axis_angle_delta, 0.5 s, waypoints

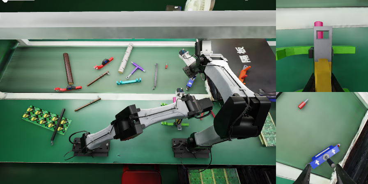R 405 -284 137, 41 -8 -91, 50 -81 30, 45. L 179 -205 71, 24 -6 -97, -3 -100 5, 26. Camera 3 5 773, 38 2 -92, 1 -100 -2

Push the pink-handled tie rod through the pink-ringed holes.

right position: -0.9 0.0 -0.3; rotation: 0.04 0.99 0.15 1.6; gripper: 4.6
left position: 0.7 0.8 -1.6; rotation: 0.50 -0.71 0.50 3.0; gripper: 0.0
